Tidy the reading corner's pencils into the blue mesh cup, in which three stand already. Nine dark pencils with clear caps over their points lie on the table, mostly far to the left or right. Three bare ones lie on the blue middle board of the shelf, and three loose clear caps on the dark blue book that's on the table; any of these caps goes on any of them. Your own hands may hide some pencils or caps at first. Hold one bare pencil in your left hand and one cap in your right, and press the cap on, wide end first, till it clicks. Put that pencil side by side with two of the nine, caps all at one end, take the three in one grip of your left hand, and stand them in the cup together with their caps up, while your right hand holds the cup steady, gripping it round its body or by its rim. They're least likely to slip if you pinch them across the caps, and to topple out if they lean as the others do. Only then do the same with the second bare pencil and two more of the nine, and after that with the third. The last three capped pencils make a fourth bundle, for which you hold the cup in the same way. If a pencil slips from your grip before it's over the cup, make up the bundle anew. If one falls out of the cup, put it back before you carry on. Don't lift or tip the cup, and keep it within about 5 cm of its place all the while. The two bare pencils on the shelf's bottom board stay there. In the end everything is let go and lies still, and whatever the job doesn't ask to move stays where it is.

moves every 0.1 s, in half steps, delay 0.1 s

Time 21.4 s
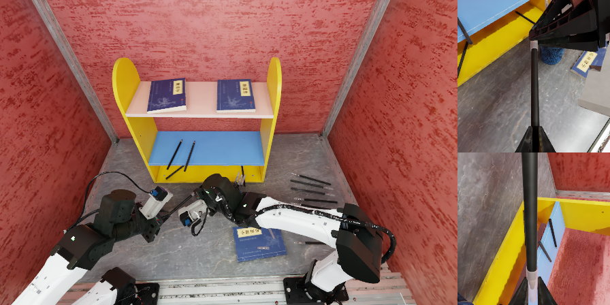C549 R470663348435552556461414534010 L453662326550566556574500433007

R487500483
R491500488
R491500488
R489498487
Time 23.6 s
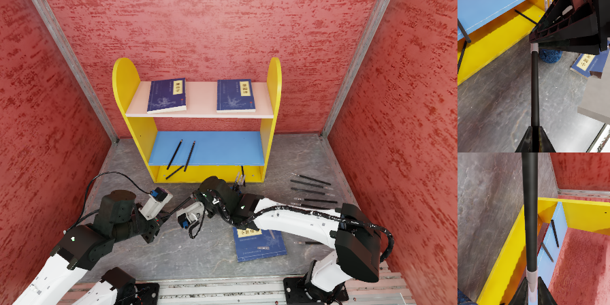C549 R469664346436553556461415535012 L453663326550566555574500433007

R494494496500496504518
R513492523502508502500 L490512497496496506494
R518494531504510500500 L486514497496494506494
R519494529504512500500 L486516495494494508494
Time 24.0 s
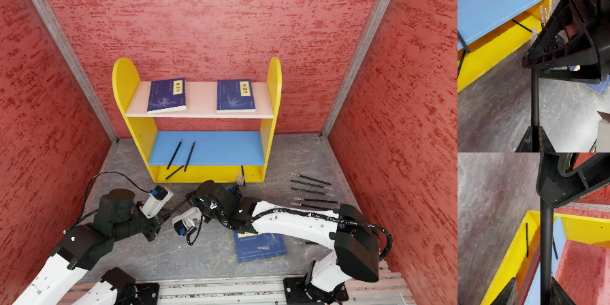C549 R466664341431553550460415534032 L455660327554563556572500431007

R525490521504510498500 L488516495494494506494
R530486510504510498500 L488516493494496506494
R534480498500512502500 L475512479496494506494
R543476488496514508500 L462510462496494504494
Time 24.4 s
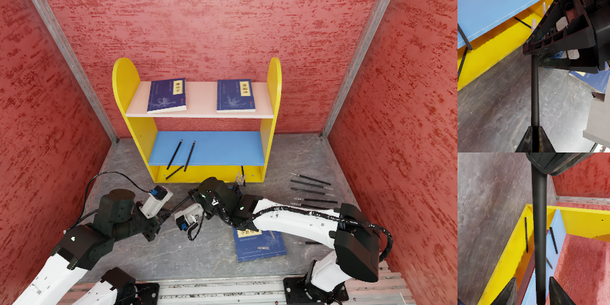C549 R468663344433552553462414535032 L454661326552564557574500432007

R560482493487526513500 L466524456498480502494
R574494496479534515500 L474544461498468502494
R574512502475538515500 L499572480496462502494
R570522508475538515500 L506590508494450504494
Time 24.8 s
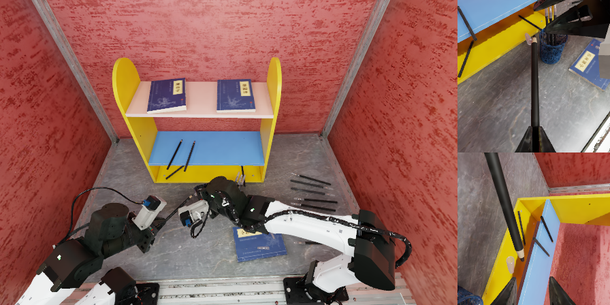C549 R474656344434547559474413541032 L452664319550563560577501436007

R560528507477534511500 L502574530498444500494
R558532507479532511500 L508560544506440496494
R558532507479534513500 L516554549510438493494
R558530507481532513500 L520552543512444491494
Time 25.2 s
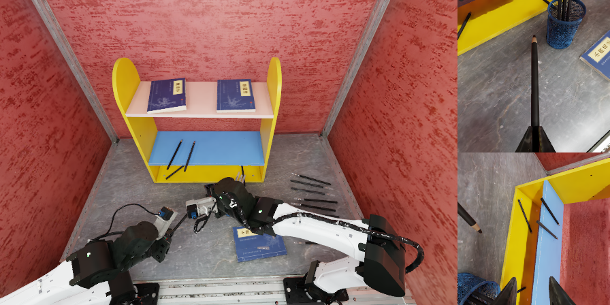C549 R481658346440548564488416552032 L455678319535568564586503449007

R558528509481532515500 L524554539512446491494
R558528509481534517500 L526552539515446487494
R554528509481532517500 L526550535515450487494
R556528509481534519500 L526556531515450489494
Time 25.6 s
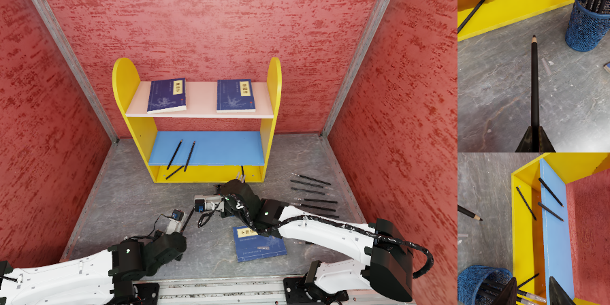C549 R488661348446549568504420560032 L460690323519568571595506469007

R560528511481536519500 L525558529515448487494
R554526507483532517500 L519544527515454487494
R558528509481534519500 L515536523515458487494
R564532509479538521500 L517528521515462485494
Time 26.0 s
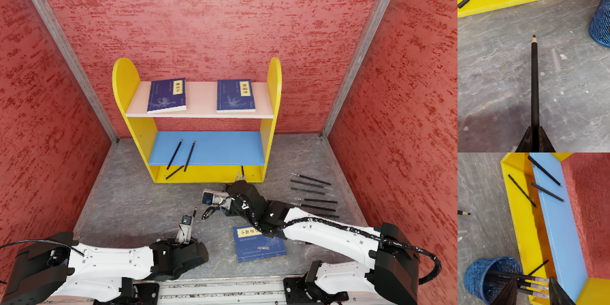C549 R494663350451550572519426564032 L463702324503568573599509487007

R571538512475542523500 L511516517513472489494
R575540512475544523500 L499504510510482493494
R576544510473544523500 L493488510510488497494
R578546508473544523500 L494488508510492501494
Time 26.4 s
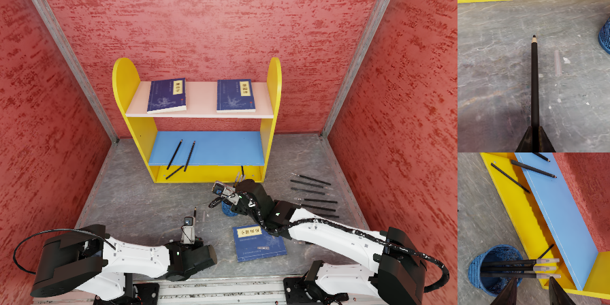C549 R503666354459551576542437565032 L466707326497565576600502502007

R576546508471544523500 L492490506508496504494
R576548506471546525500 L490492505508498506494
R574548504471544525500 L490494503506498508494
R574552502471544525500 L490496501504498506494
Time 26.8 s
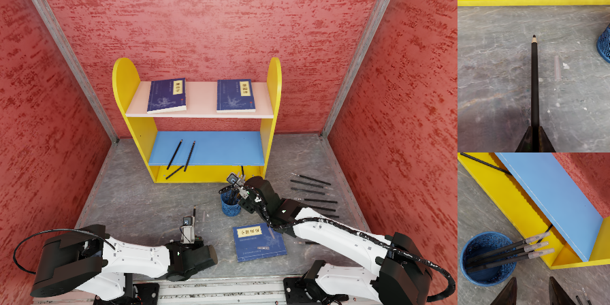C549 R514669358469555578564452559032 L466706327497563578600500504007

R572550502469542524500 L492500500
R570550500469540524500 L494502500
R566550495469540524500 L496504500
R564552493469538526500
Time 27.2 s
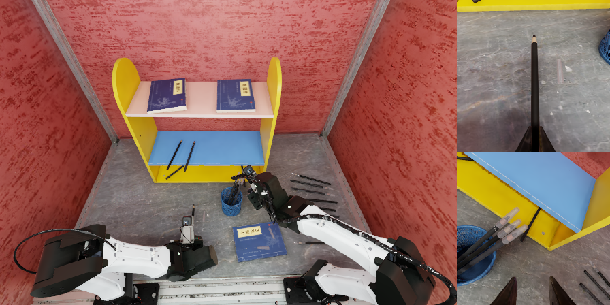C549 R525673362480560578583468546032 L465705327495562579600502505007

R564554493469538526500
R564554493467538526500
R557554491471540523500
R551552489473542519500
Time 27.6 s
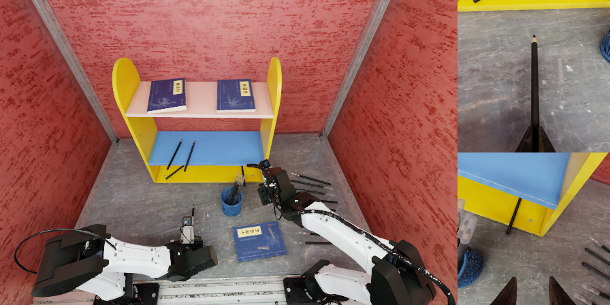C549 R535676365487565575594485529032 L465705327495562578600502505007

R547552490475544517500
R552548493477548515500
R556540497479552513500
R558534499481554513500
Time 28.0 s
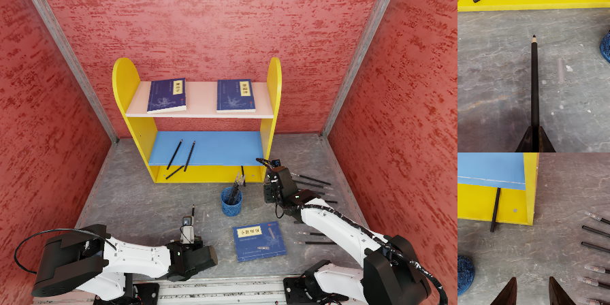C549 R541682365494571570599496512032 L465705327495562578600502505007

R558528503483556511500
R560526501483556511500
R560528499483556511500
R560530497484556509500
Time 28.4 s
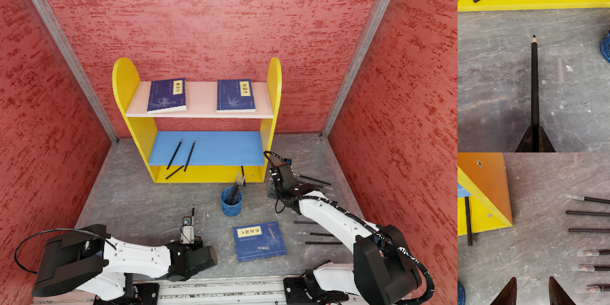C549 R549686368507576565598506483032 L465705327495562578600502505007

R560530495482554509500
R560530495482554509500
R560530493482554509500
R559530491482554509500
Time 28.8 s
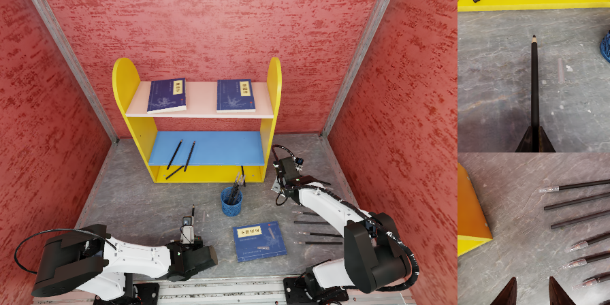C549 R556688371516580558591511460032 L465705327495562578600502505007

R559532489480554509500
R559532489480554509500
R557532487478554509500
R555532483478552509500
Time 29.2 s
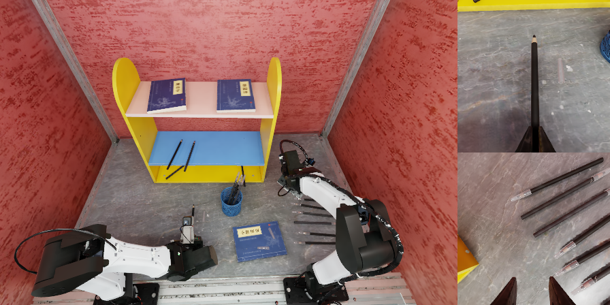C549 R566692374524585547573516434032 L465705327495562578600502505007

R551532481478552509500
R551534479475552511500
R549534478475552513500
R547536476473550515500
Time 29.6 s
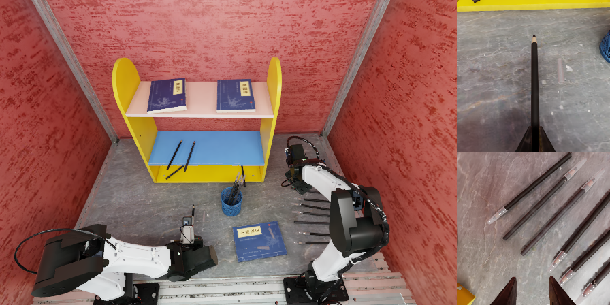C549 R574694377530589535552516416032 L465705327495562578600502505007

R543536474473550515500
R539536472473550515500
R538536470471550517500
R538536468471550517500
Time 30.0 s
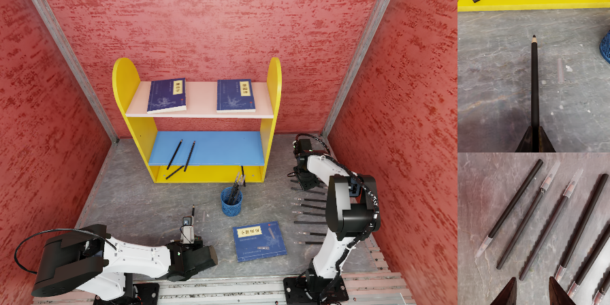C549 R582698380530592523526515405032 L465705327495562578600502505007

R524528463473536513500
R518526459473532511500
R512524459473528511500
R516526463475528511500
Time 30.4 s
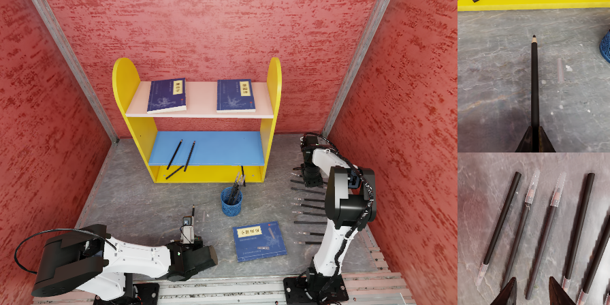C549 R588700381528595514506513401032 L465705327495562578600502505007

R512524461476522509500
R506522456476518509500
R502520460476516509500
R504520462476516509500
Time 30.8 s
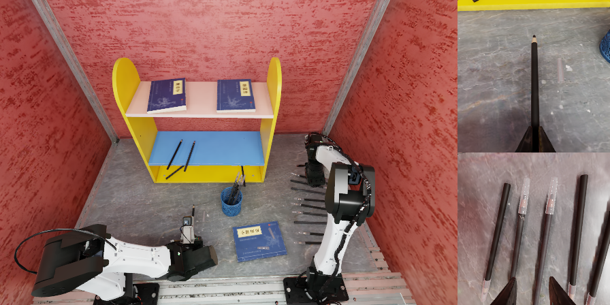C549 R591702382525596509493511401032 L465705327495562578600502505007

R506522460476518509500
R506522458476518509500
R502518458476514507500
R496516458476508505500
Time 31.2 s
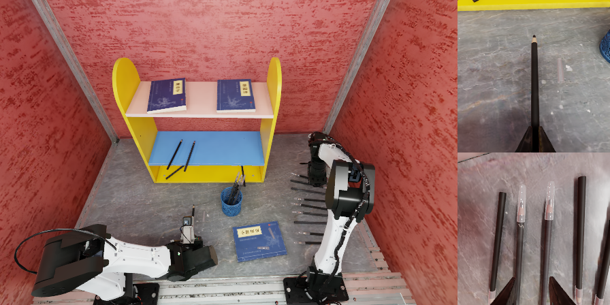C549 R594703383523597505484509402032 L465705327495562578600502505007

R492514456478504505500
R490514453478502505500
R490514455478500503500
R490514455478500503500
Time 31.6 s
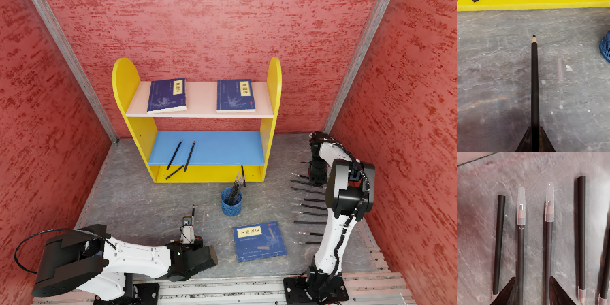C549 R594703383522598504481508402032 L465705327495562578600502505007

R492512460480500503500
R492508468484500501500
R493504478490500501500
R495502486494500502500
